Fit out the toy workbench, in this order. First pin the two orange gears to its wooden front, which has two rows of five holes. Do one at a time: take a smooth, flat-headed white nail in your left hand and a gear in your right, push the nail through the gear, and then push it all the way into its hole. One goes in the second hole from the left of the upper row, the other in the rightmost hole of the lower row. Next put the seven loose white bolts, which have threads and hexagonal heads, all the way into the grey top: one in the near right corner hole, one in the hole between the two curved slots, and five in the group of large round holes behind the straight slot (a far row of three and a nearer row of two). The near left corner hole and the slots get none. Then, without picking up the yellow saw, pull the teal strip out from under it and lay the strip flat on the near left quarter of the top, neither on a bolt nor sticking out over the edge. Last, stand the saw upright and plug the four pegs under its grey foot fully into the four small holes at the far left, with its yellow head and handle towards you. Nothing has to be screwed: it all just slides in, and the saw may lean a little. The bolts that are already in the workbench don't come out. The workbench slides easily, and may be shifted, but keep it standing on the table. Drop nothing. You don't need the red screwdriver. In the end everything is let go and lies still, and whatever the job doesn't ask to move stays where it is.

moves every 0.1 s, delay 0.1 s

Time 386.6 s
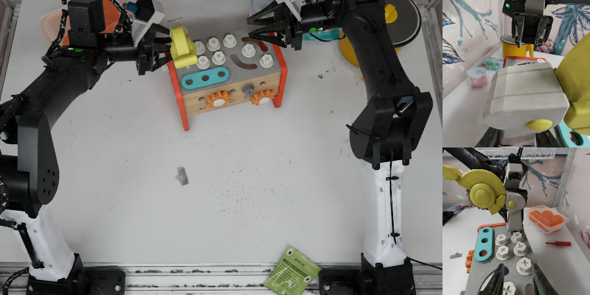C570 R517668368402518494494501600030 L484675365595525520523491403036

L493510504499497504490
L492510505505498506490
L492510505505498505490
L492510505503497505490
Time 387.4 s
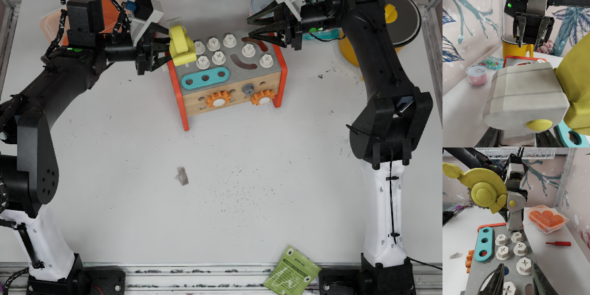C570 R517668368402518494494501600030 L483675365595525520525484404036

L493511505500497504490
L494511504515501508490
L493511504515501508490
L493511505510499507490
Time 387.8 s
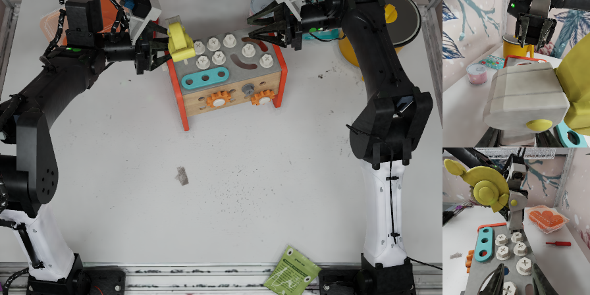C570 R517668368402518494494501600030 L483675365595525520523490403036

L493511505492495502490
L493511505477490498490
L492511506477490498490
L493511505482492500490
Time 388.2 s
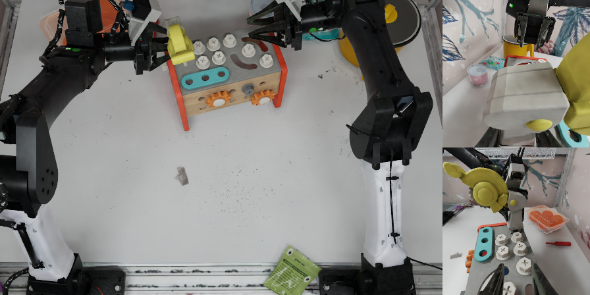C570 R517668368402518494494501600030 L482675365595525521525483405036

L493511504500497505490
L493511504516501509490
L493511504515501508490
L492511505510499507490
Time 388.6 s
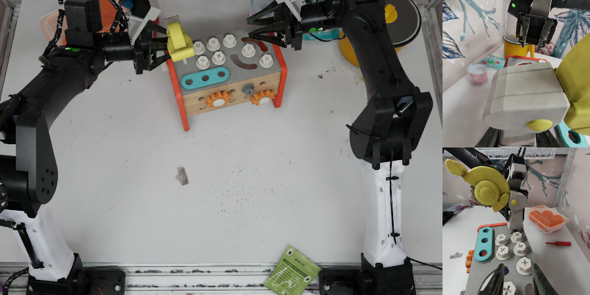C570 R517668368402518494494501600030 L482675365595525521524490403036

L493511505498496504490
L493511505490494502490
L493511505489494501490
L493510505490494502490
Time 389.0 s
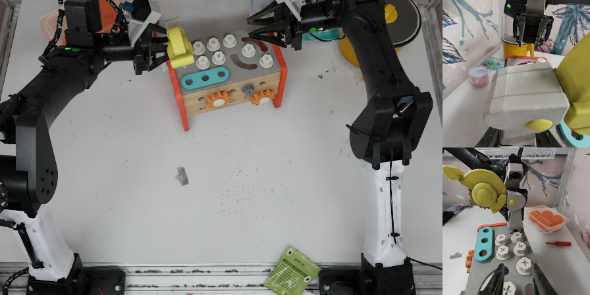C570 R517668368402518494494501600030 L482675365595525521524490403036

L494510505493494502490
L494510505494495503490
L494510505494495503490
L494511505494495503490
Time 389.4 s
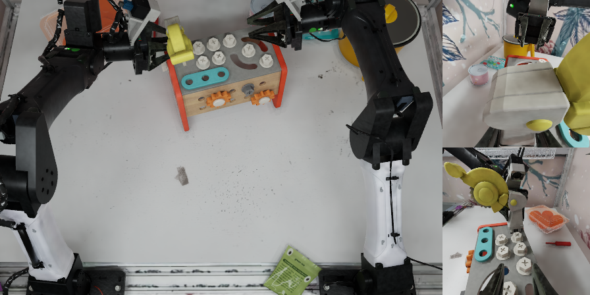C570 R517668368402518494494501600030 L482675365595525521524489404036

L494510505495495503490
L494510505495495503490
L494510505495495503490
L494511505495495503490
L494511505495495503490
L494511504494495503490
L494511504494495503490
L496510503496497503490
L498509502498498503490
L499509502504500505490
L500509501510502506490
L500509501509501506490
L500508502506500505490
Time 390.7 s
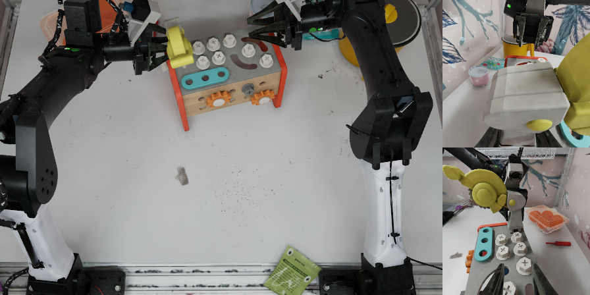C570 R517668368402518494494501600030 L482675365595524520522495403036

L500509503490495501490
L500510503476492498490
L501510503477492498490
L501509502483494499490
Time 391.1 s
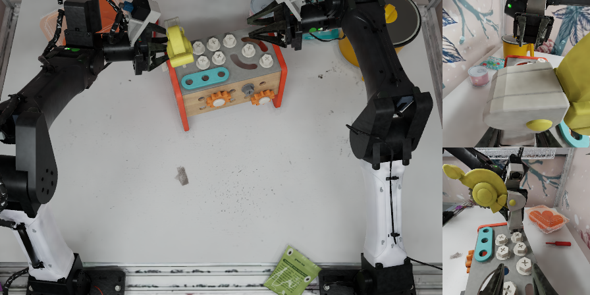C570 R517668368402518494494501600030 L482675365595525521524486404036

L501509501501499504490
L501509501516503508490
L501510501516503508490
L501509501511502507490
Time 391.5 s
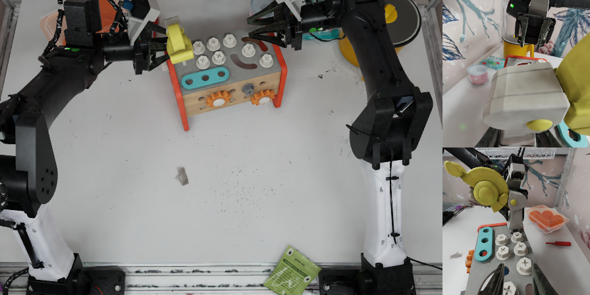C570 R517668368402518494494501600030 L482675365595525520523493403036

L501509502493497502490
L501509502477492498490
L501509503478492498490
L502509502483494499490
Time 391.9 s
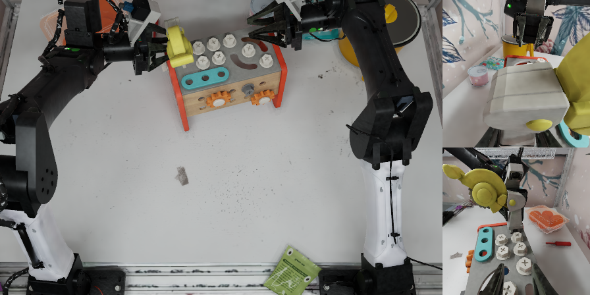C570 R517668368402518494494501600030 L482675365595525520524486404036

L502509501501499504490
L503510500516504508490
L503510500516504508490
L503509500511502507490
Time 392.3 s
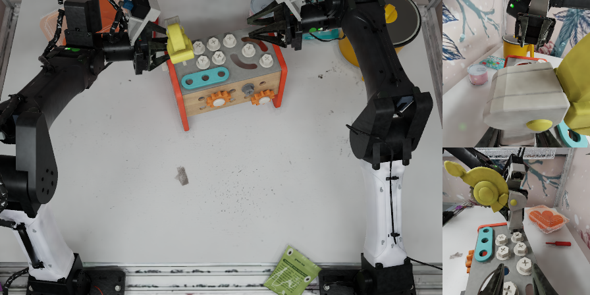C570 R517668368402518494494501600030 L482675365595525520522493403036

L502509502499498504490
L501509502490496501490
L501509502489495501490
L501509502491496502490
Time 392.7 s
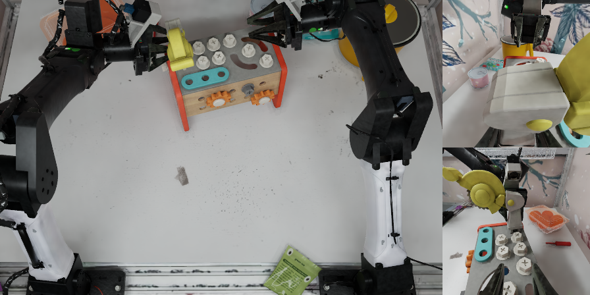C570 R517668368402518494494501600030 L482675365595525520522493403036

L501509502493497502490
L502509501494497502490
L502509501495497502490
L502509501495498502490
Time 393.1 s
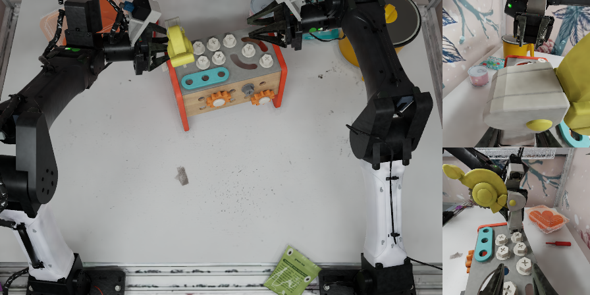C570 R517668368402518494494501600030 L482675365595525521524490403036

L502509501496498502490
L502509501496498503490
L502509501496498503490
L502509501496498503490
L502508501497498502490
L502508501497498502490
L502508501497498502490
L502509501496498502490
L501503500497499502490
L501497500498499501490
L501490500499499501490
L500484500500500500490
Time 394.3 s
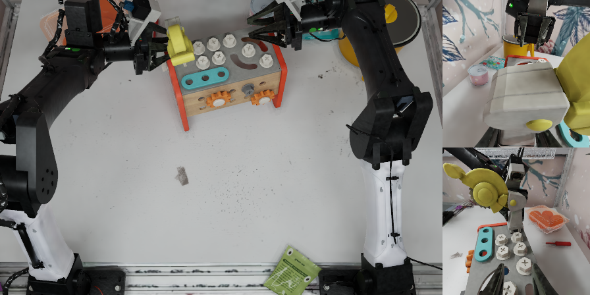C570 R517668368402518494494501600030 L482675365595525521524489403036

L503479499501501501490
L506476497503502501490
L506476497504502501490
L506477498506502500490
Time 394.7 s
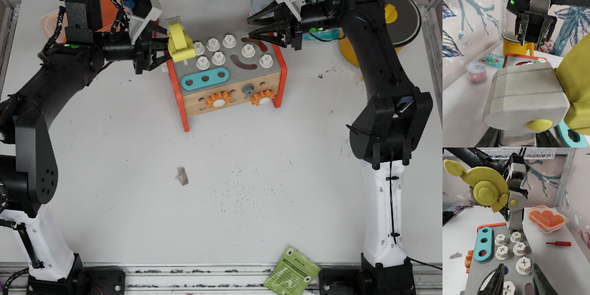C570 R517668368402518494494501600030 L483675364594527519524485404036

L504476499507501500490
L503476500507501500490
L503477501507501500490
L503477500507501500490
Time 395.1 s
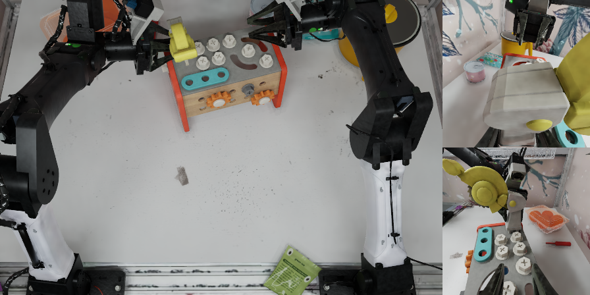C570 R517668368402518494494501600030 L483675364594528519524484404036

L502477501508501500490
L502477501508501499490
L502477501508501499490
L503477501508501499490
L503477501508501499490
L503476501508501499490
L502476501508501499490
L500500500500500500490
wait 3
L501493500503500500490
L502482501506501500490
L503476501508501499490
L503476501508501499490
L502477501508501499490
L503477501508501499490
L503477501508501499490
L503477501508501499490
L502477501508501499490
L502477501508501499490
L502477501508501499490
L502477501508501499490
L502477501508501499490
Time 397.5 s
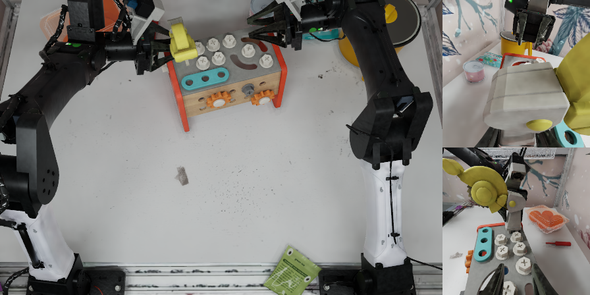C570 R517668368402518494494501600030 L483675364594528518523484404036

L502479501507500500490
L501484502506500500490
L500493501503500500490
L499500502
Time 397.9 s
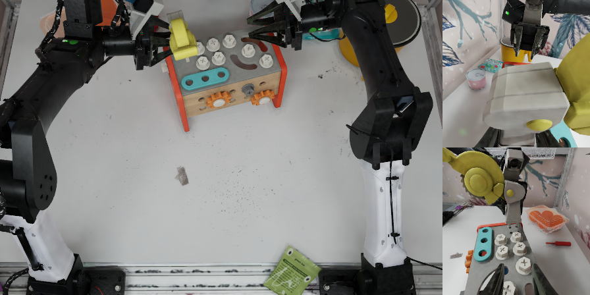C570 R517668368402518494494501600030 L484669364595526520523490403036

L499503501
L499503501
L499503501
L499503501
L499503501
L499503501
L499503501
L499503501
L500503501
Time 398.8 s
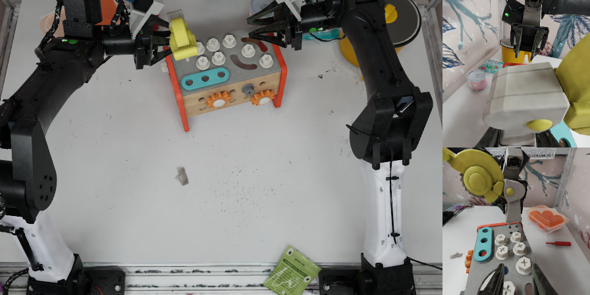C570 R517668368402518494494501600030 L484669364595526520523491403036

L499509501
L498515501500500500490
L498520502
L498527500499499499490
L498530500
L498531500497499499490
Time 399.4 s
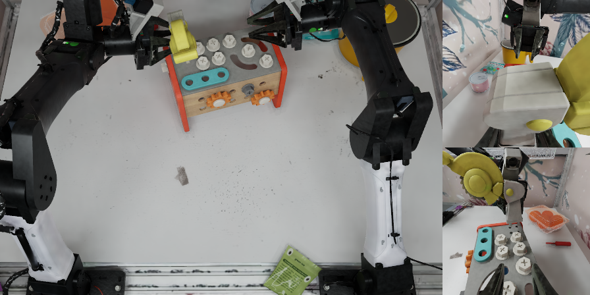C570 R517668368402518494494501600030 L484671364595525520522495403036

L498523502497499499490
L498521502496499500490
L498521501494499500490
L498522500493500500490
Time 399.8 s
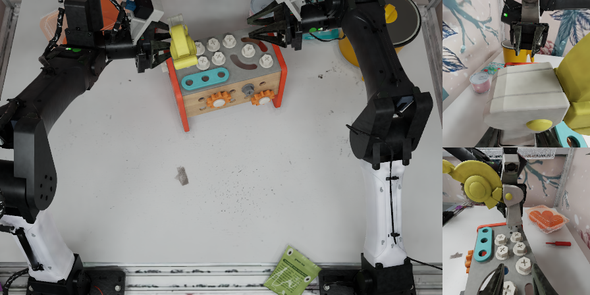C570 R517668368402518494494501600030 L484671364595523521523498403036

L498522500493500500490
L498522500493500500490
L498522500493499500490
L498521500493499500490
L498519500494500500490
L498515500495500500490
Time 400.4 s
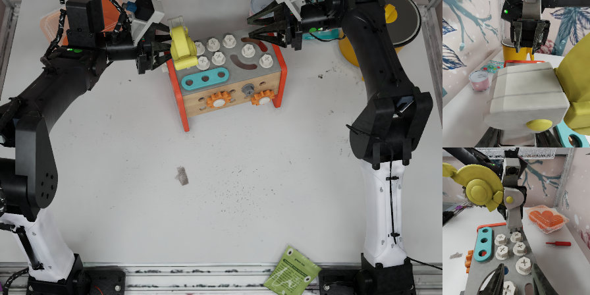C570 R517668368402518494494501600030 L484673364595524521523496403036

L498514500495499500490
L498513500495499500490
L498513499495499500490
L498513499495500500490
L498513499495500500490
L498513499495499500490
L498513499495499500490
L498513500495499500490
L498513499495500500490
L498513500495500500490
L498513500495499500490
L497515500495499500490
L495517500495499501490
L495516500495499501490
L496517500495499501490
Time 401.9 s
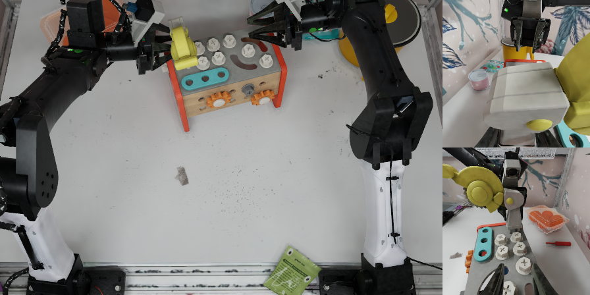C570 R517668368402518494494501600030 L484673364595524521523496403036

L496516500495500501490
L497516500495500501490
L497515501495499501490
L497513501496499501490
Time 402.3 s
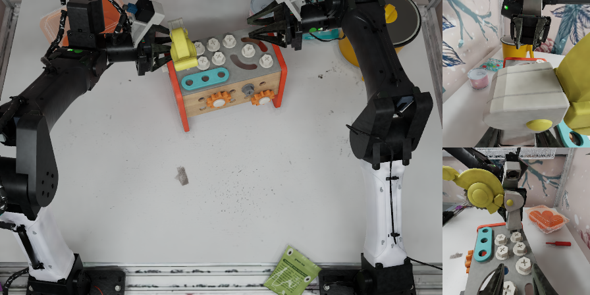C570 R517668368402518494494501600030 L484675364595525520522494403036

L497511501496499501490
L497511501496499501490
L497511501496499501490
L497510502497499500490
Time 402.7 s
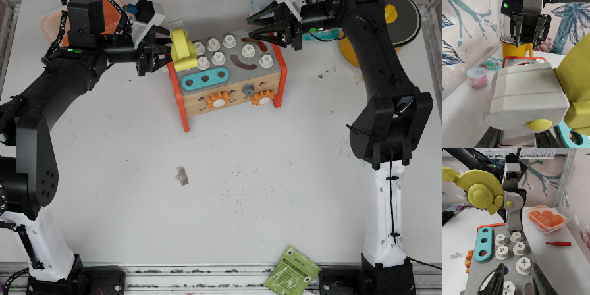C570 R517668368402518494494501600030 L484675364595525520522494403036

L497510502497499500490
L497510502497499500490
L497510502497499500490
L497510502497499500490
L497510502497499500490
L497509502497499500490
L497509502497499501490
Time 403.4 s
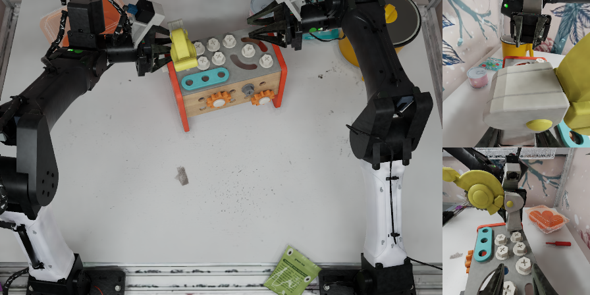C570 R517668368402518494494501600030 L483675364595525520522494403036

L498509501497499501490
L498509501497499501490
L498509501496499501490
L497511502493497502490
L497512502490495502490
L496512502490495502490
L495512503491495502490
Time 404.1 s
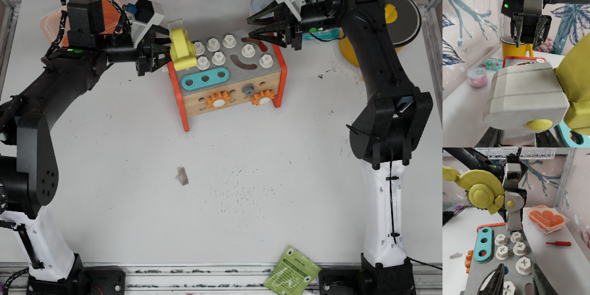C570 R517668368402518494494501600030 L483675364595525520523492403036

L494512503493496502490
L492512503493496502490
L493512503500497504490
L494511503506499506490
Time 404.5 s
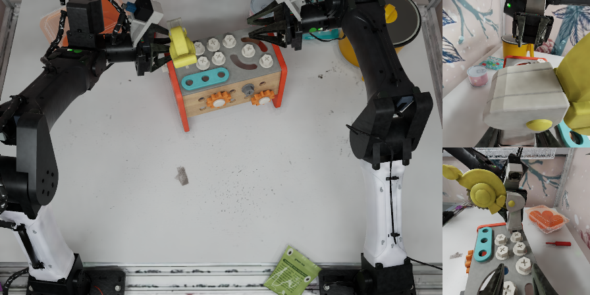C570 R517668368402518494494501600030 L483675365595525521524491403036

L495512502506499506490
L495511502503499505490
L495511502488495501490
L495512503475491497490
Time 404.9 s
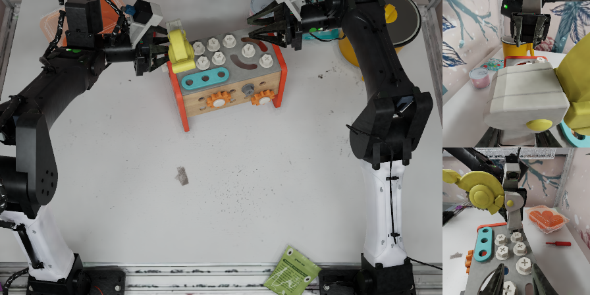C570 R517668368402518494494501600030 L482675365595525520522497402036

L494512503475491497490
L495510502481493498490
L496507501501498503490
L496506501516503507490
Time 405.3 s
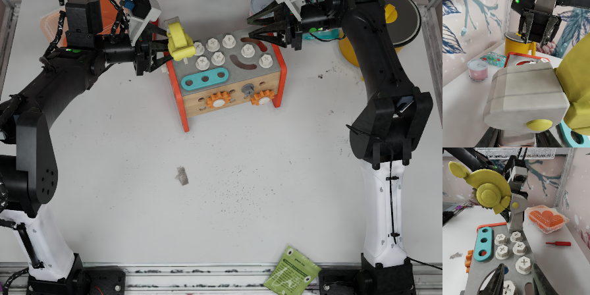C570 R517668368402518494494501600030 L482677365594526522527482405036

L495506501516503507490
L495506501512502506490
L495505502494496501490
L494504503479492496490
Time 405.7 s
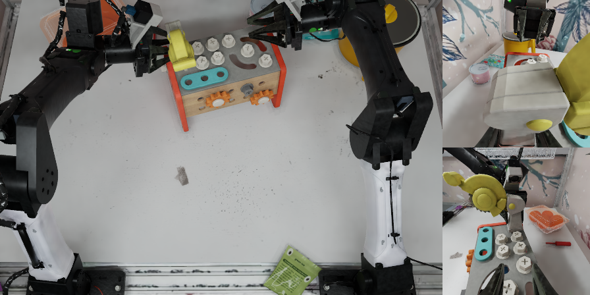C570 R517668368402518494494501600030 L482677365594527521524494403036

L494504503479492496490
L494503503484493497490
L495503502503499502490
L495503502517503507490
